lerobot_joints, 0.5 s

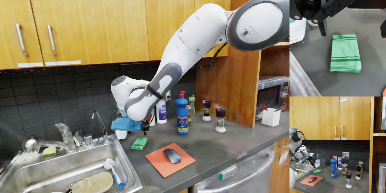R joints 46 43 -14 -87 -23 134 92, 648 354 87, 33 -28 -90, -65 -76 0, 87. Camera -21 575 441, 90 -38 -21, -40 -91 -8
{"j1.pos": 45.9, "j2.pos": 43.5, "j3.pos": -14.0, "j4.pos": -87.4, "j5.pos": -23.4, "j6.pos": 134.1, "j7.pos": 91.6, "grip.pos": 100}

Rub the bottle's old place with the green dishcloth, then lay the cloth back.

{"j1.pos": 44.2, "j2.pos": 46.0, "j3.pos": -12.6, "j4.pos": -84.3, "j5.pos": -22.7, "j6.pos": 133.1, "j7.pos": 91.5, "grip.pos": 100}
